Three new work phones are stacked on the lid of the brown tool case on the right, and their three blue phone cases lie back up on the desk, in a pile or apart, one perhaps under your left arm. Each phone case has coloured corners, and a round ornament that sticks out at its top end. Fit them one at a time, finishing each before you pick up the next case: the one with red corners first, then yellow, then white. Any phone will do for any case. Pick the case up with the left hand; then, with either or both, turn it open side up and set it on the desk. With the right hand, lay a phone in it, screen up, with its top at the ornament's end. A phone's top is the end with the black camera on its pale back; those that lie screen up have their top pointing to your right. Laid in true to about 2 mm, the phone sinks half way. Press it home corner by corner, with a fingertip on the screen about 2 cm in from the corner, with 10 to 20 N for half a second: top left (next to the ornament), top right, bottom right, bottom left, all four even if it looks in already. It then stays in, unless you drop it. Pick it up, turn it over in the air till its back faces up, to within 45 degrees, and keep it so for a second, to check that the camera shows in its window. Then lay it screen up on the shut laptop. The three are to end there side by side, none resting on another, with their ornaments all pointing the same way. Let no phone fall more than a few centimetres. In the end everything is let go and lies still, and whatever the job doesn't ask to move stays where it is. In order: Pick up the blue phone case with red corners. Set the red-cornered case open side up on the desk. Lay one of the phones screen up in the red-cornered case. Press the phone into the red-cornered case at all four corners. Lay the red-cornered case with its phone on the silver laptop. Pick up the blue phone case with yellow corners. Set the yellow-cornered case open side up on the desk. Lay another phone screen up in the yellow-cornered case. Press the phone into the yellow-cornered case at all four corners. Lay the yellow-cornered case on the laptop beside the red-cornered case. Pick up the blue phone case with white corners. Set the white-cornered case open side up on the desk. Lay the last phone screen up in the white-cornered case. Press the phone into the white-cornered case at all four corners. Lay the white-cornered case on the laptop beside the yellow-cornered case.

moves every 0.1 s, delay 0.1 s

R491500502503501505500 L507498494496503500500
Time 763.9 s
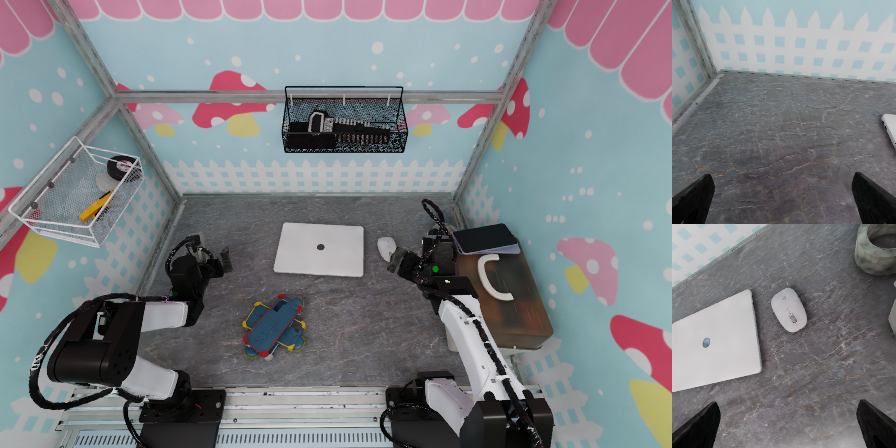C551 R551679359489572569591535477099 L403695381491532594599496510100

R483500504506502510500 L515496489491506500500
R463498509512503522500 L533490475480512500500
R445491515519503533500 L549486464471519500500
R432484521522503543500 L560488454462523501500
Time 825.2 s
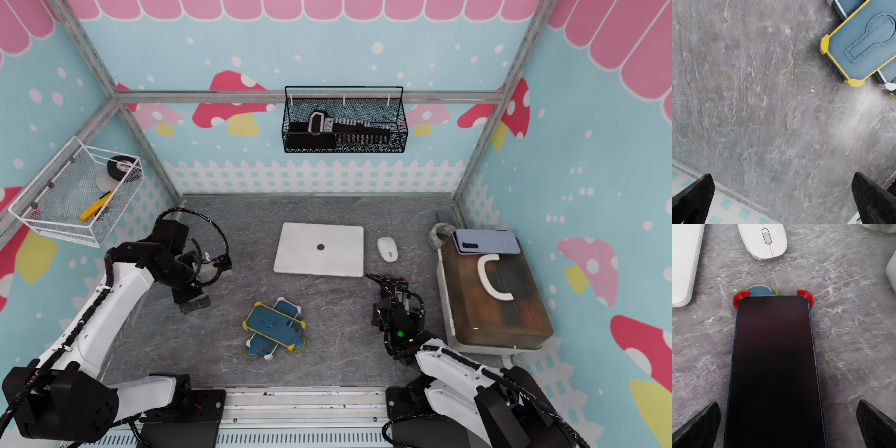C551 R547715344513566574599497485099 L413683341509597522541517410100

R493503521504496503500
R492502517505496504500
R492501513504496503500
R494503509503497503500
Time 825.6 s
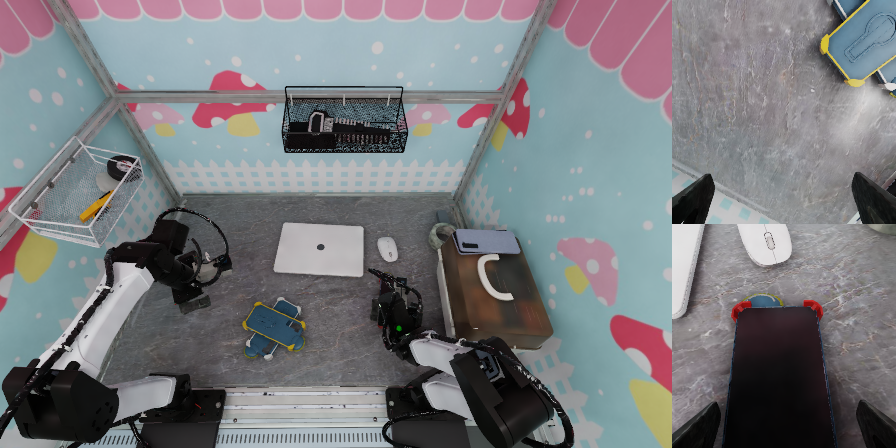C551 R546718348512565575599498487099 L413683341509597522541517410100

R495503507503497502500
R496506505502498502500
R497505504501498502500
R496503505502498502500
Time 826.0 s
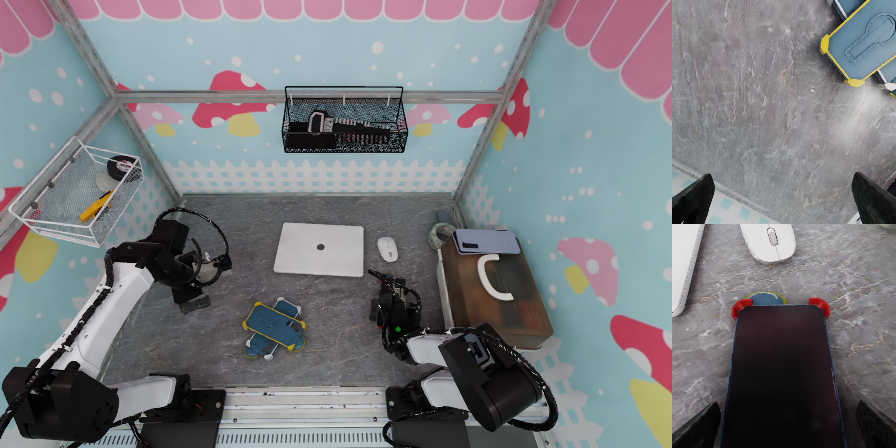C551 R546720348511565575599498487099 L413683341509597522541517410100

R496502505502498502500
R497502503
R497500503
R497499503
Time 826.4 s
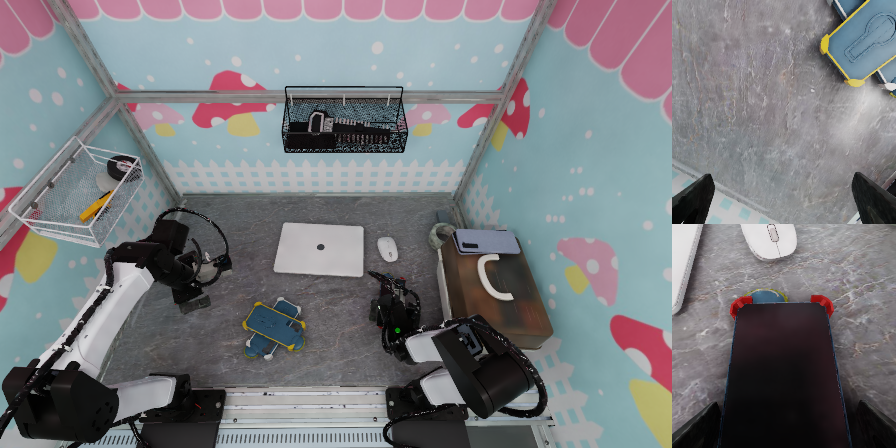C551 R546721349511564576599499487099 L413683341509597522541517410100

R498500502
R498500502
R498501501
R498501501
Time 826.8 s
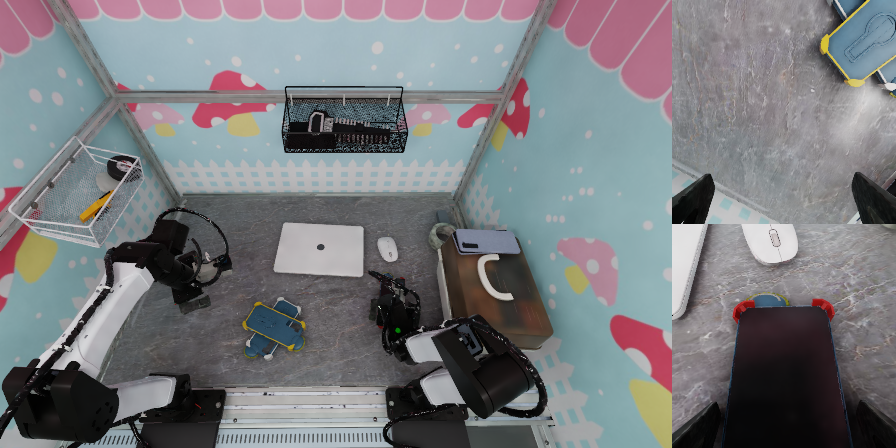C551 R546721349510563577599500488099 L413683341509597522541517410100

hold
hold
hold
hold
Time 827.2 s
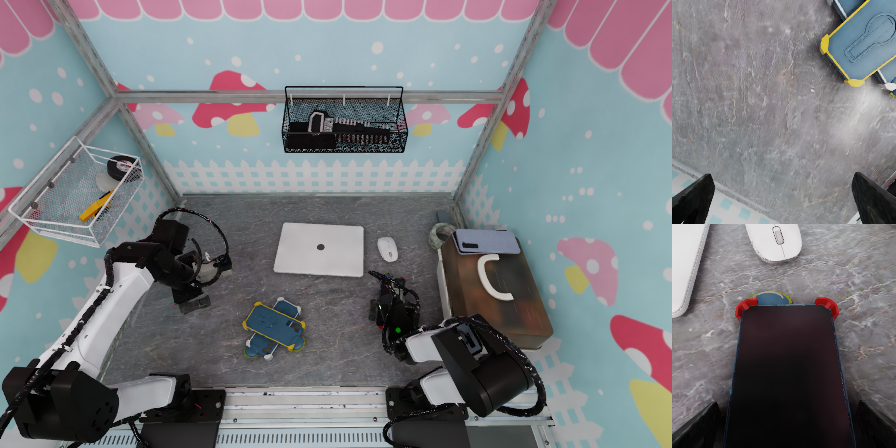C551 R545721349509564577599500489099 L413683341509597522541517410100

R500499501500500500492
R500499501500500500492
R500499501500500500484
R500499500500500500484
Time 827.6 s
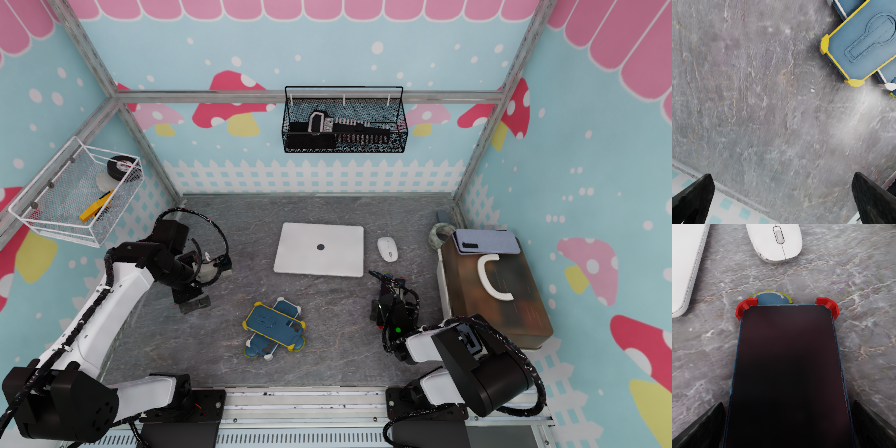C551 R545721349509564576599500489086 L413683341509597522541517410100

R500499500500500500484
R500499500500500500484
R500499500500500500492
R500499500500500500492
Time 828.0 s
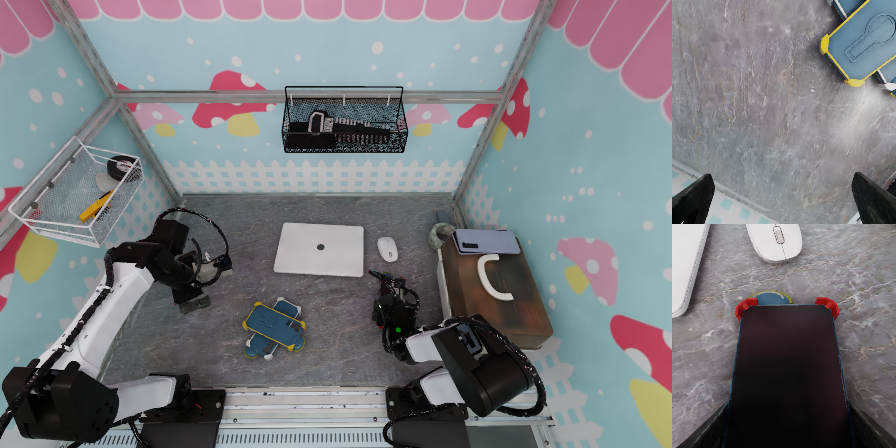C551 R545721349509564576599500489079 L413683341509597522541517410100

R500493500500500500492
R500487500
R498471502503502503490
R496455506507504506490
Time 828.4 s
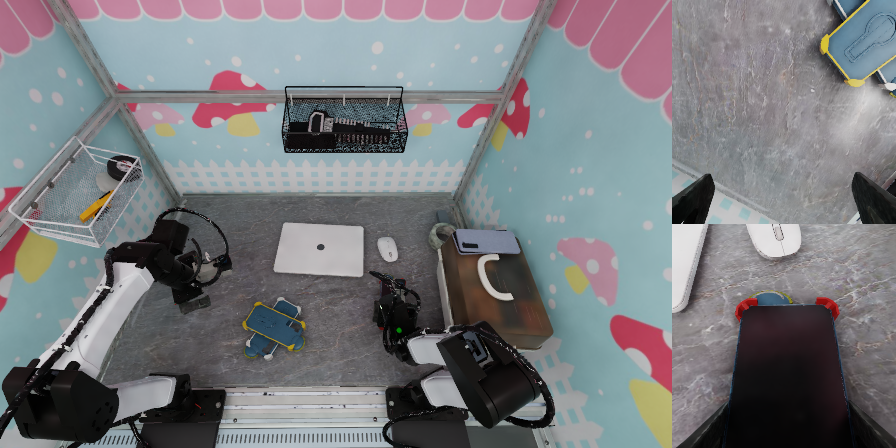C551 R546720347509566575599499490079 L413683341509597522541517410100

R490438512516508516490
R487431513521512524490
R485430512525516531490
R486427513528519536490
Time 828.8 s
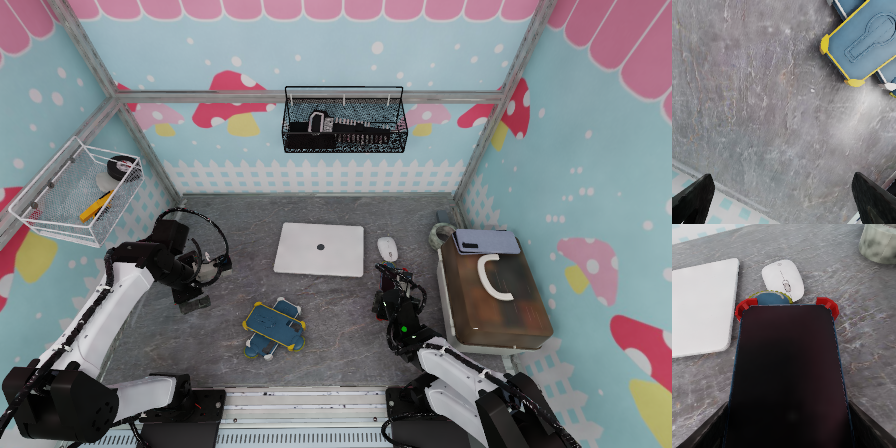C551 R542702350502554584597520485079 L413683341509597522541517410100

R486423515531521541490
R487418517534522544490
R487415518535521548490
R488413519536519552490
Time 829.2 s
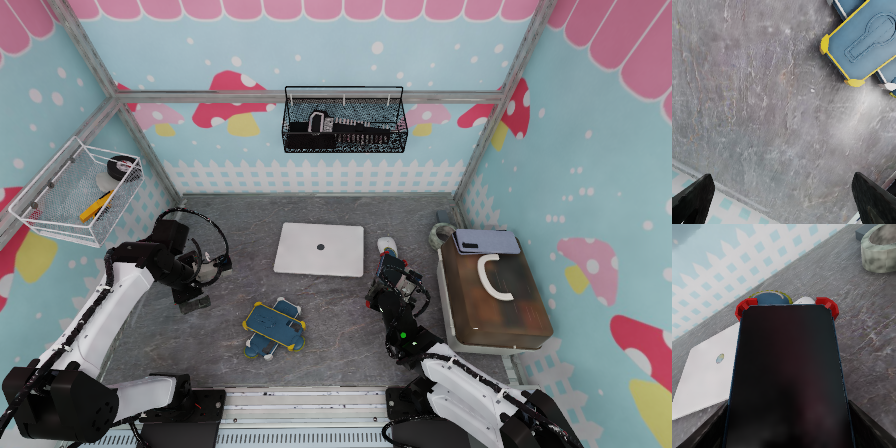C551 R536688352501535594582553479079 L413683341509597522541517410100

R489414518536517555490
R489416515535515557490
R488416513534512559490
R489414511534509561490
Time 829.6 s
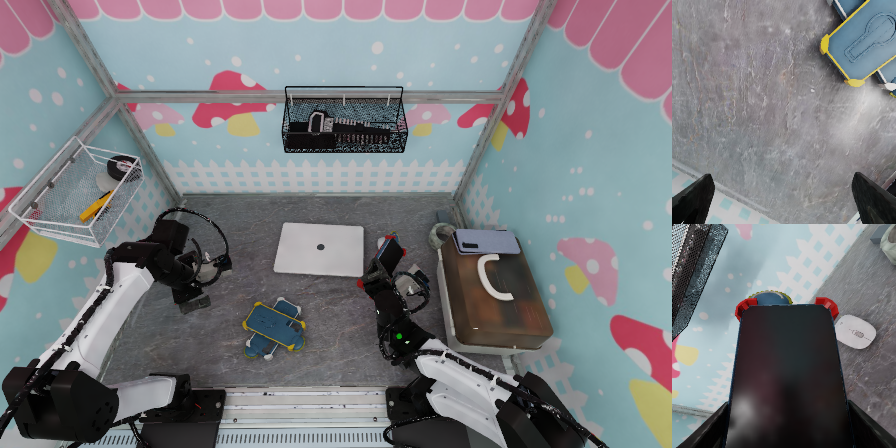C551 R531674356504512599550586487079 L413683341509597522541517410100

R490414509534507562490
R491417506533505562490
R491420504532503562490
R492423503531501562490
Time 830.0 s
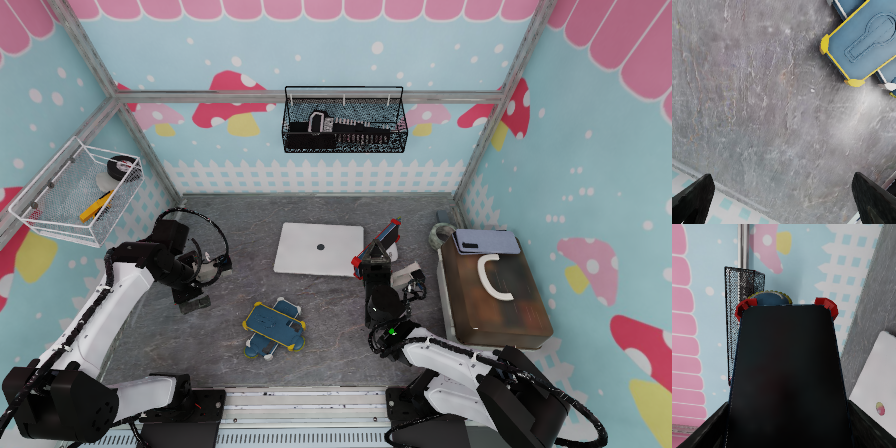C551 R526657360509491599502600509079 L413683341509597522541517410100

R492425502530498562490
R492429500529496562490
R493434499527494559490
R493440498526494556490
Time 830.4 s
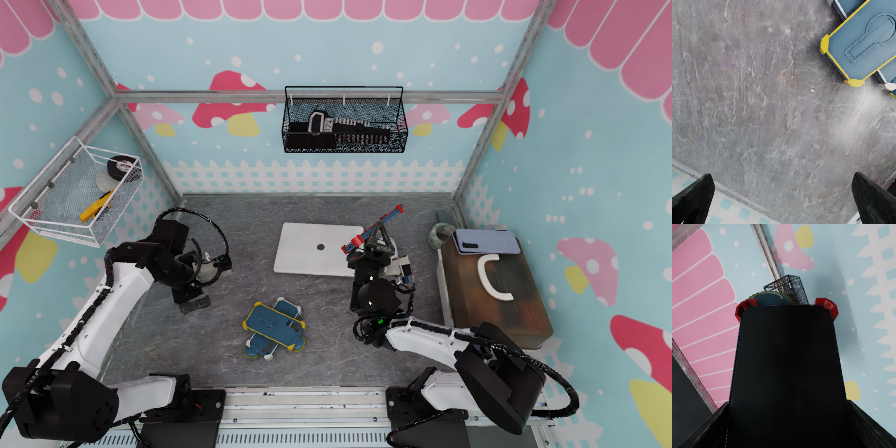C551 R522640363519475595453582531079 L413683341509597522541517410100

R495453497521494545490
R496465496516495534490
R499477495511496522490
R499483496508497514490
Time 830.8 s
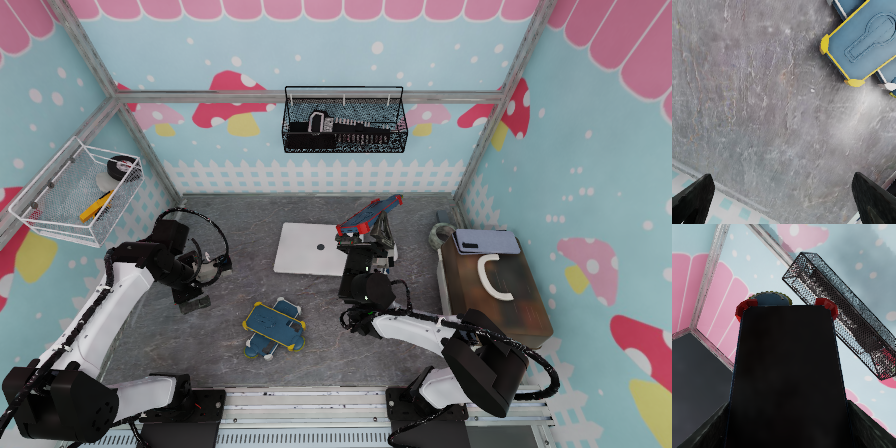C551 R521630363527469591428557540079 L413683341509597522541517410100

R498487497506497509490
R496488498506496507490
R495488498505496505490
R495488498505497505490
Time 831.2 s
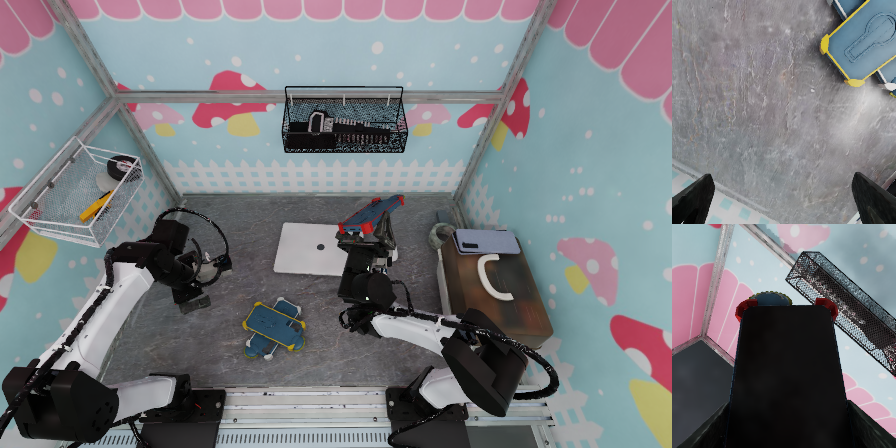C551 R522630363528469591425552541079 L413683341509597522541517410100

R495489498505497503490
R496492498504497502490
R497497499
R497498500
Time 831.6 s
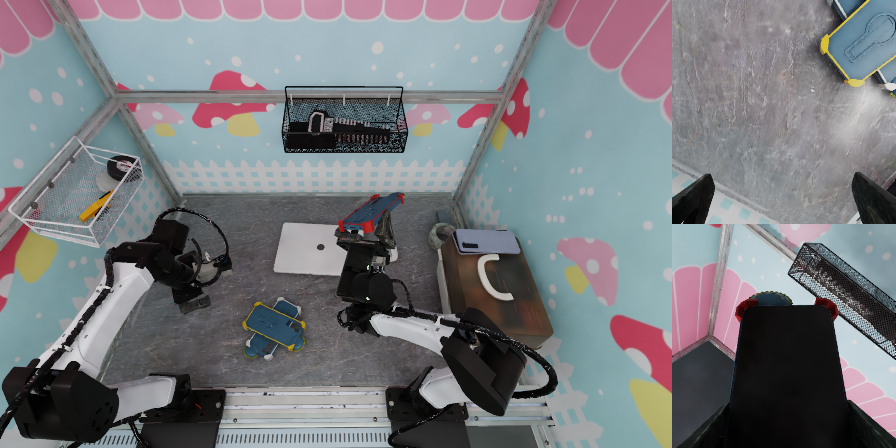C551 R521628363528467590423548542079 L413683341509597522541517410100

R497499500
R497499500
hold
hold
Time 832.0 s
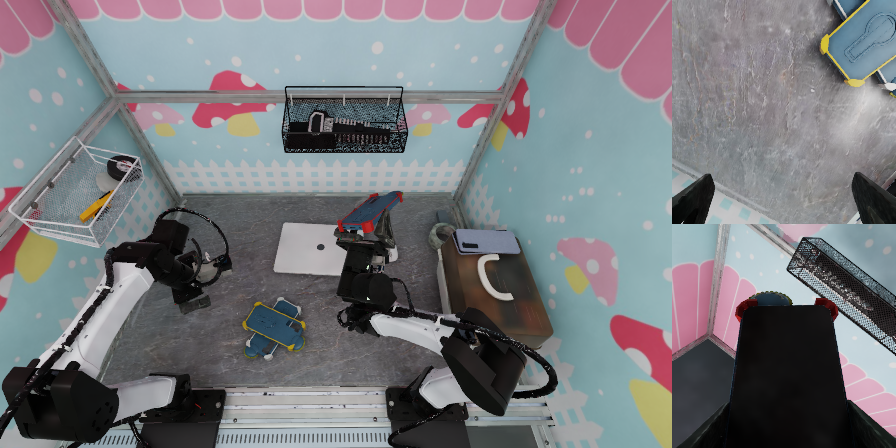C551 R521627363527465590422547541079 L413683341509597522541517410100

hold
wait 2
R496507503497501494490
R492512506494501489490
R482525512489502477490
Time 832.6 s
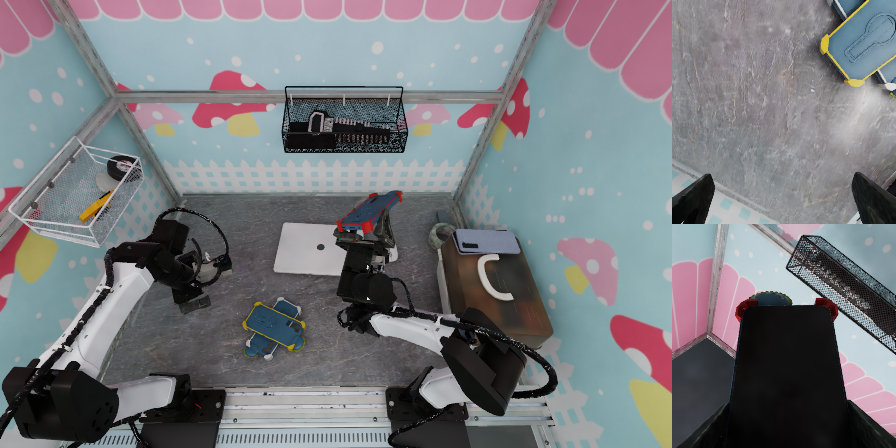C551 R520627363526465590423549541079 L413683341509597522541517410100

R473537518484502466490
R466547523480502456490
R464551524478502451490
R464551525478501449490
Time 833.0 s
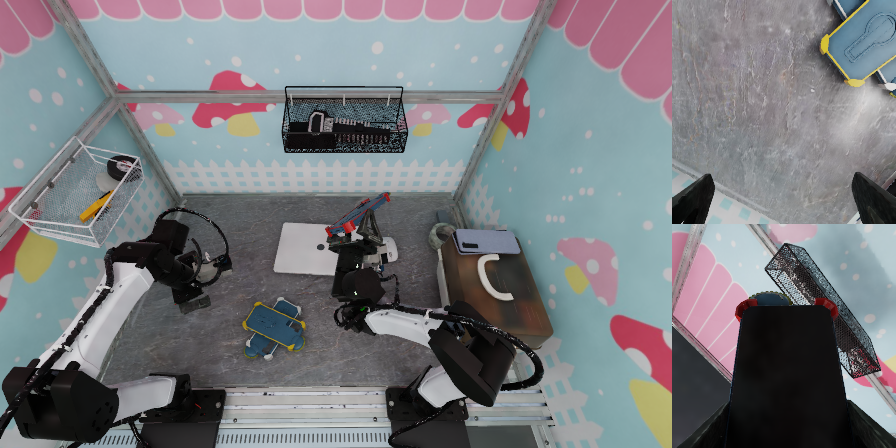C551 R511639369515474595446579530079 L413683341509597522541517410100

R464550525479500449490
R465548525480499449490
R467548525480499449490
R469549524480498449490
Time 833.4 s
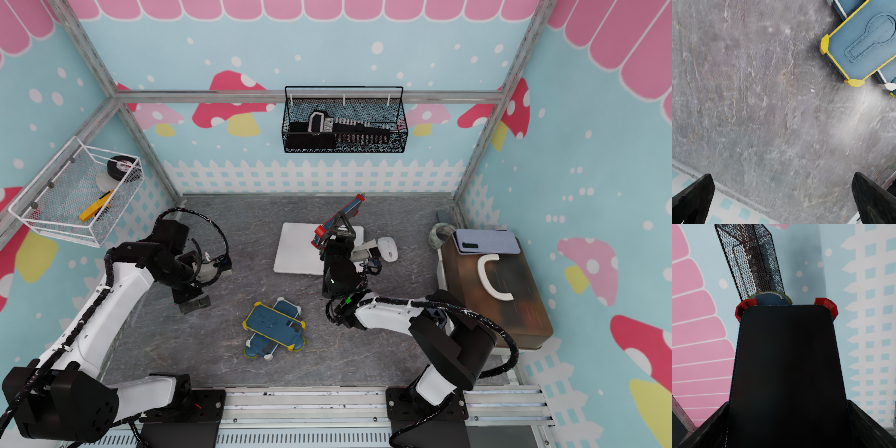C551 R499654376502490600491599510079 L413683341509597522541517410100

R471550524480498449490
R473551524481497449490
R474552524481496448490
R476552524481494448490
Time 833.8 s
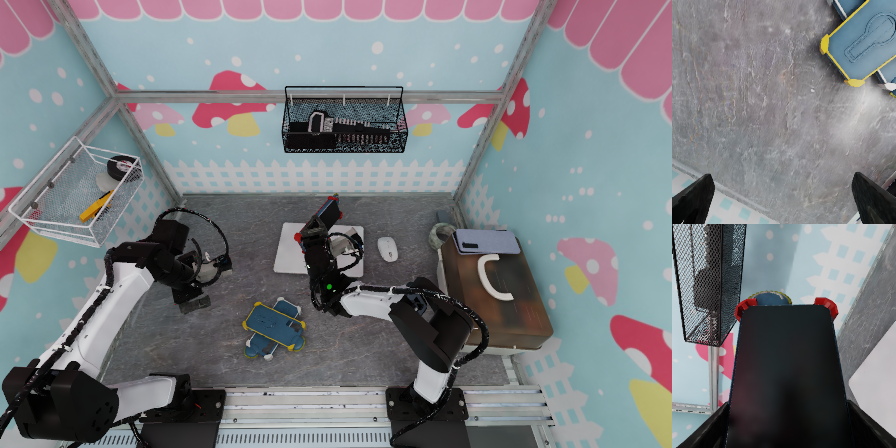C551 R486669384492512599538592492079 L413683341509597522541517410100

R477551523481494449490
R479549523481492449490
R480549523481491449490
R482549522480490449490
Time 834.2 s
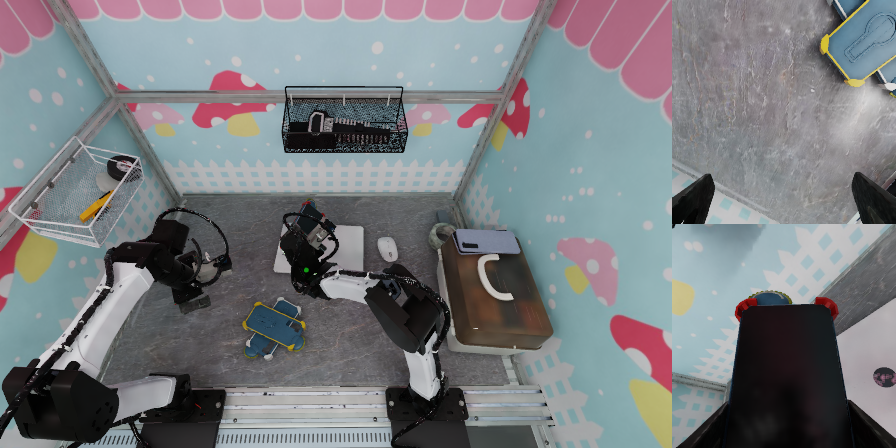C551 R473684391488536593577562486079 L413683341509597522541517410100

R484549522480489449490
R489548520480489452490
R494548518481489455490
R505544511486493464490
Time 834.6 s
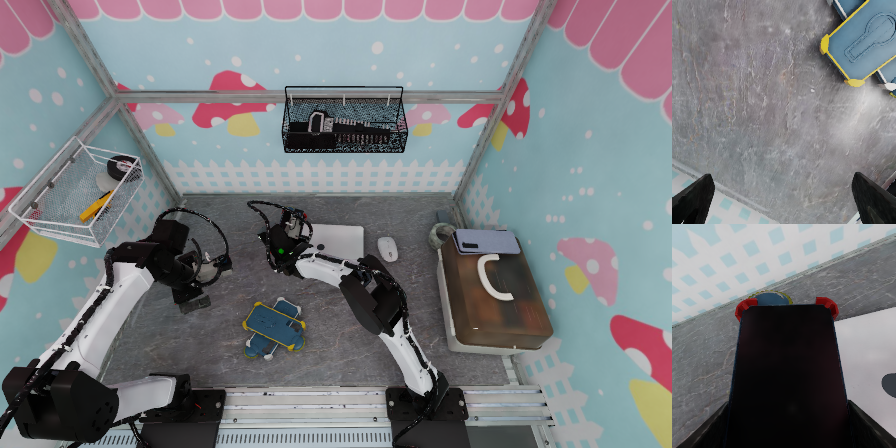C551 R460698398491557581597525493079 L413683341509597522541517410100

R514539506491497472490
R521529503496501480490
R520516506501503487490
R517502510504505492490
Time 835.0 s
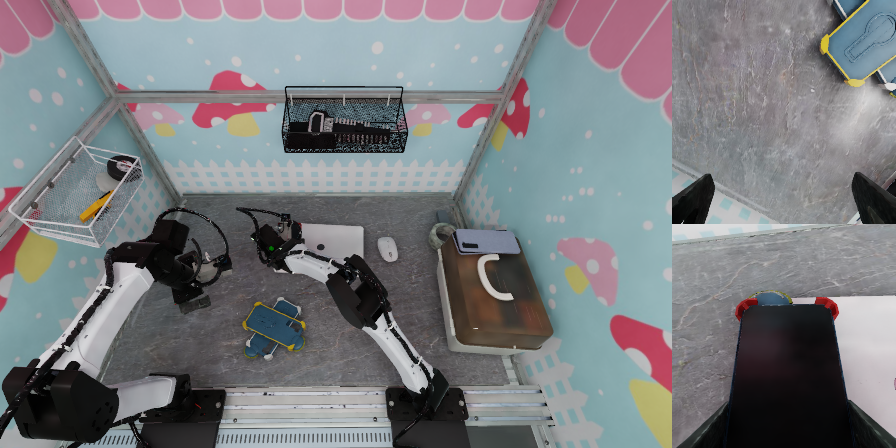C551 R460711397497568573600505500079 L413683341509597522541517410100

R515495512506506495490
R515494512506506495490
R515494512506506495490
R515494512506507496490
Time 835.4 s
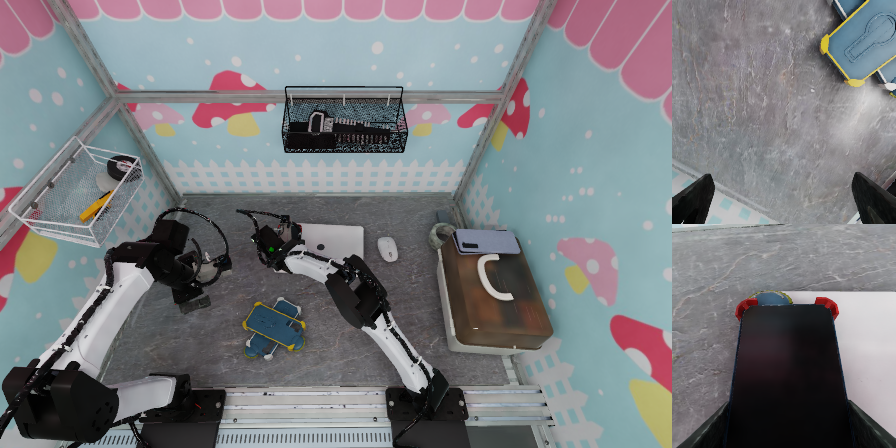C551 R459711397497568573600504501079 L413683341509597522541517410100

R516494512506507496490
R515494511506507496490
R513494510506506496490
R510494507506505496490
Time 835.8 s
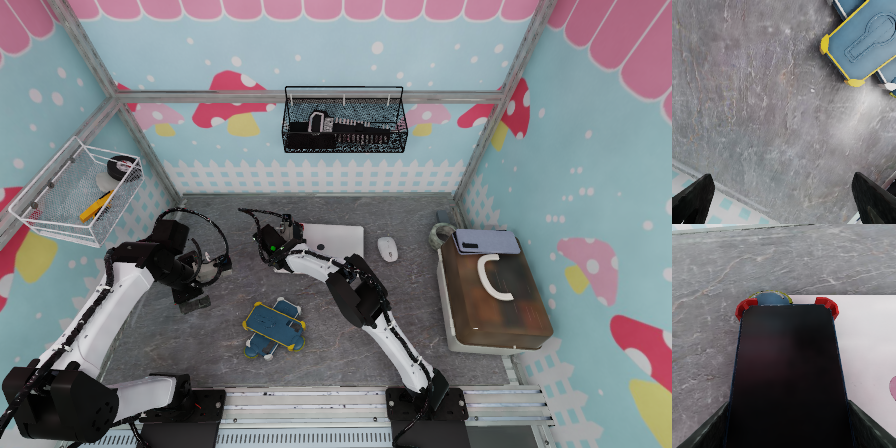C551 R462711399500568574600502498079 L413683341509597522541517410100

R505494505505504497490
R503495503503502499490
R501497501
hold
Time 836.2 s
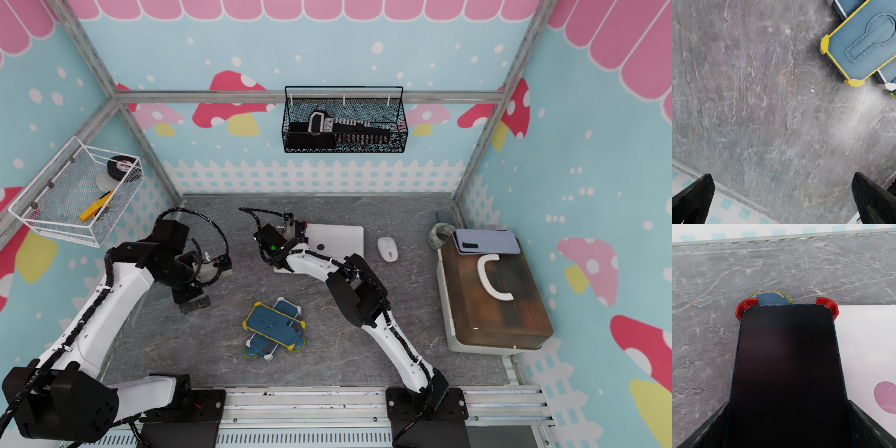C551 R463710400503565576600500495079 L413683341509597522541517410100

hold
hold
hold
hold
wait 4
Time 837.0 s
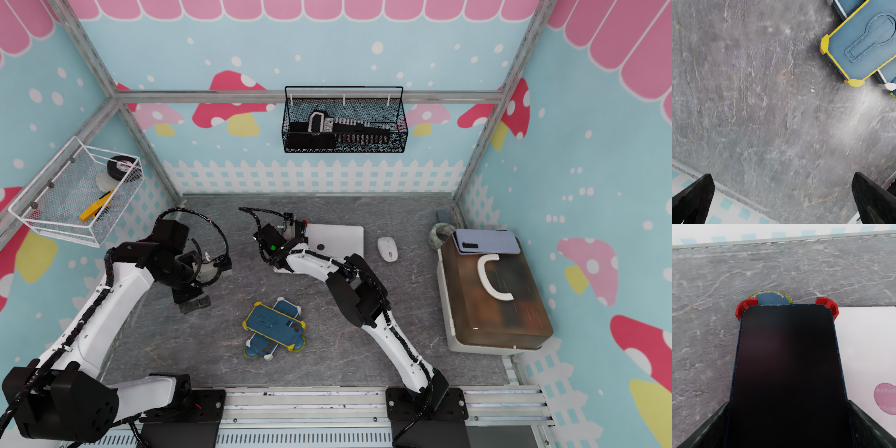C551 R463710400504564576600500495079 L413683341509597522541517410100

hold
R499498500
R499497500
R499497500
R498500501
R496503502500500500490
R495508504
R495511505500501500490
R495514506
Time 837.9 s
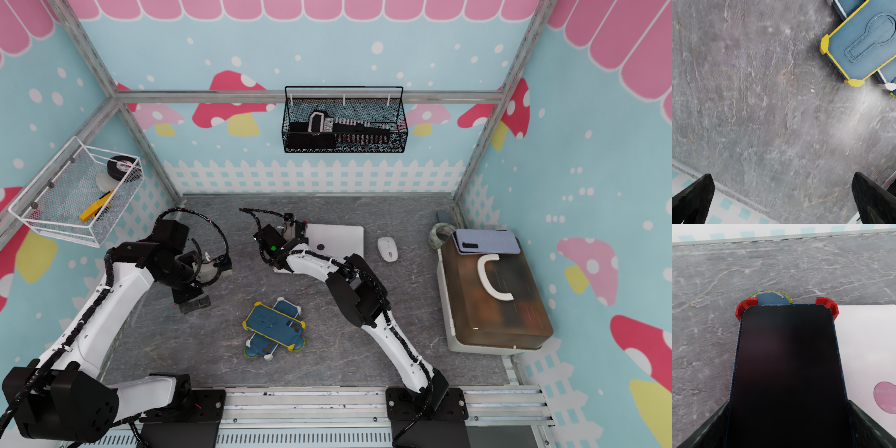C551 R463710400504564576600500495079 L413683341509597522541517410100

R496517505
R498518504
R497515503
R497512504
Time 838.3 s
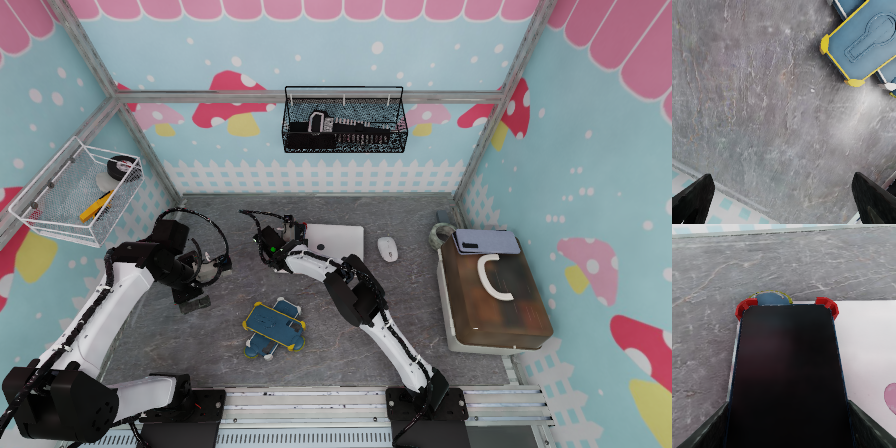C551 R463714401504565576600499495079 L413683341509597522541517410100

R497512504
R498512503
R498512502
R499512502
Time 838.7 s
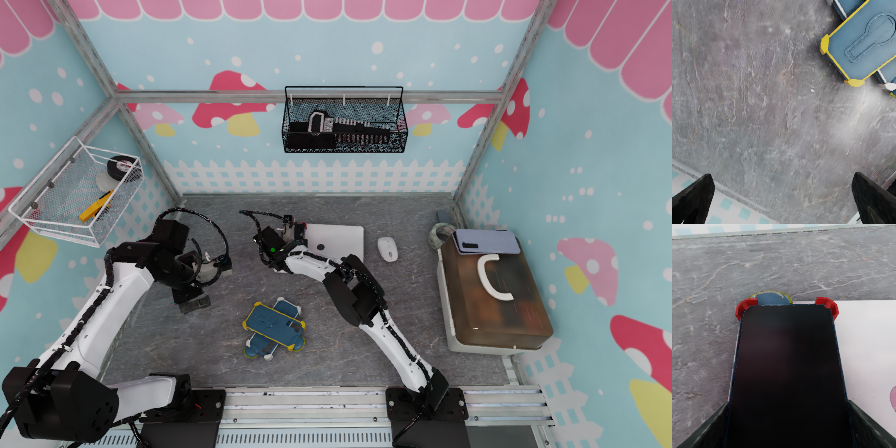C551 R462714401504564576600500495079 L413683341509597522541517410100

R499512502
R499512502
R499512502
R500509502
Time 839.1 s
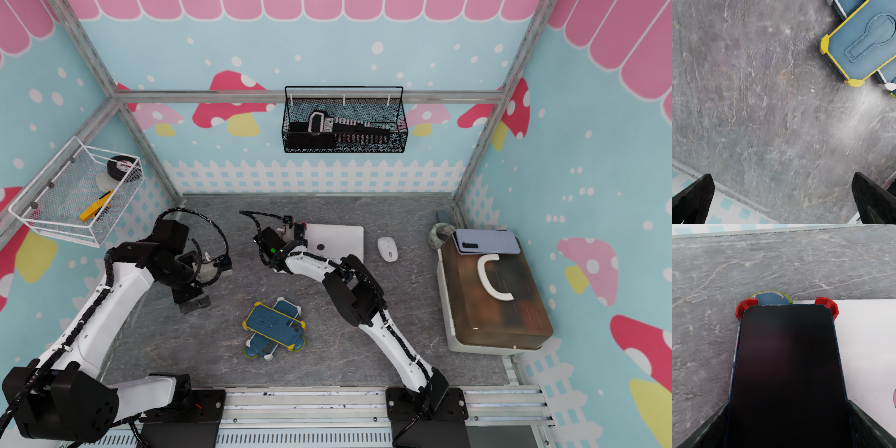C551 R463716401504565576600499495079 L413683341509597522541517410100

R499502502
hold
hold
hold
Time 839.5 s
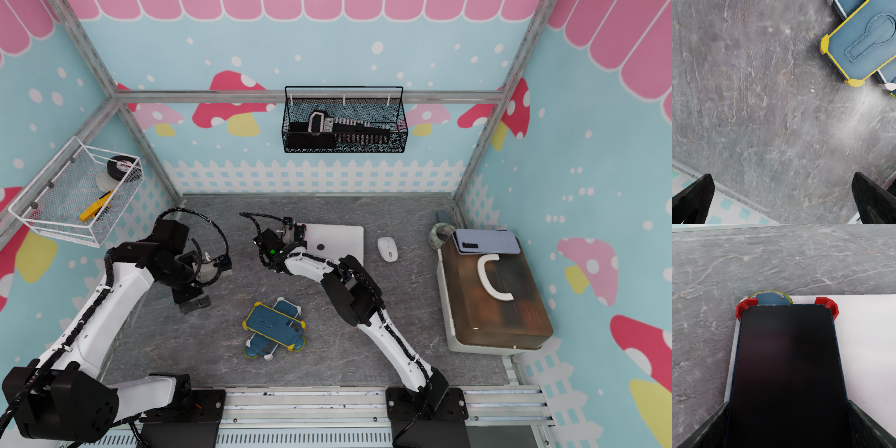C551 R462717402504565576600500495079 L413683341509597522541517410100

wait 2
R501502499
R501504499
R501507499
R501508500
R501508500
R501508499
R501507499
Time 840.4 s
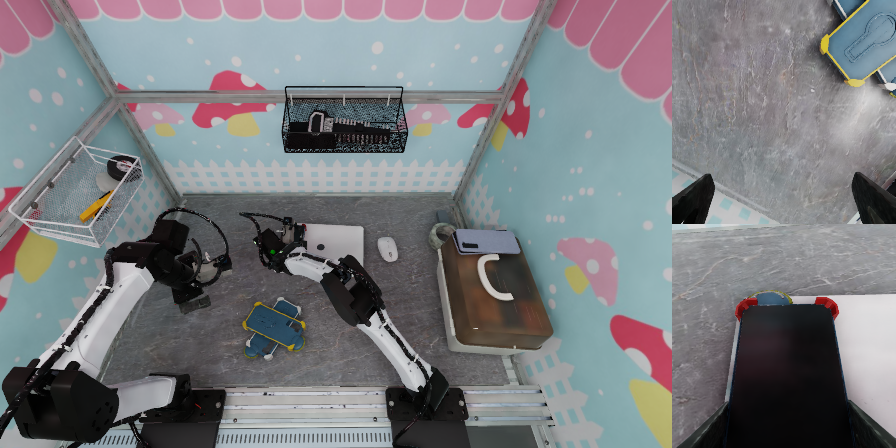C551 R462717402504564577600500494079 L413683341509597522541517410100

R501508499
R501507499
R501507499
R501507498
R501507498
R501507498
R502507498
R502507498
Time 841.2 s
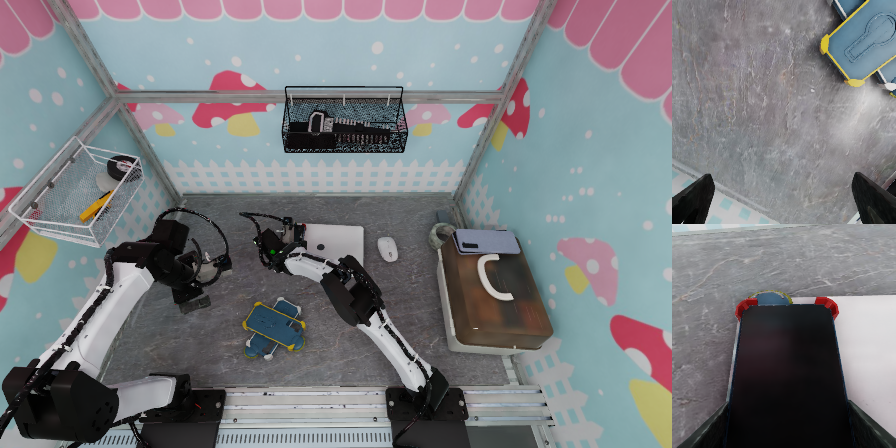C551 R462717402504564577600501494079 L413683341509597522541517410100

R502507498
R502507497
R502507497
R502507497
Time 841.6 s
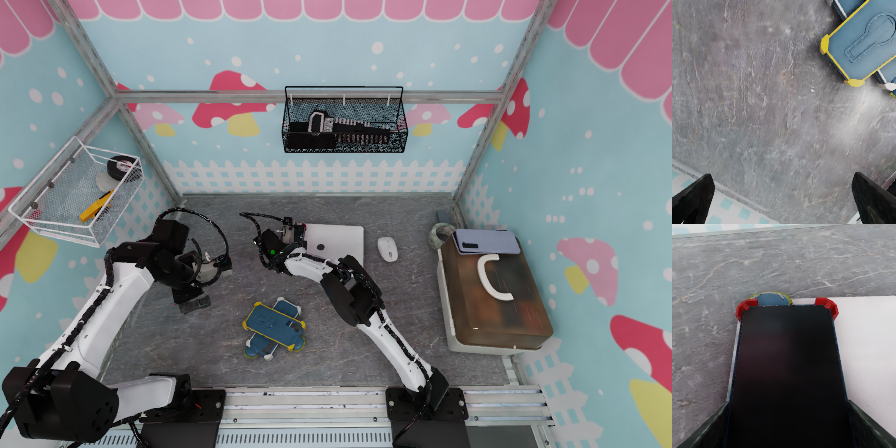C551 R462717402504563578600501494079 L413683341509597522541517410100

R501507497
R501507497
R501506497498500499514
R501505497498500499512
